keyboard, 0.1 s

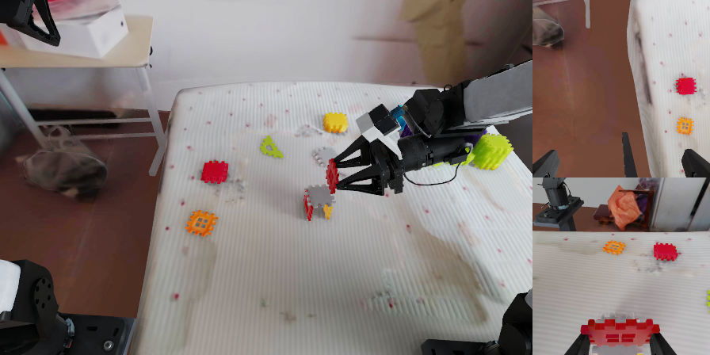R 142 395 365, -93 35 -9, -10 -1 99, 47. L -308 180 391, 5 88 47, 100 -1 -8, 94. Camera 501, 3 75 67, 100 -3 0

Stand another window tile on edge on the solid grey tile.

R> f2 x44
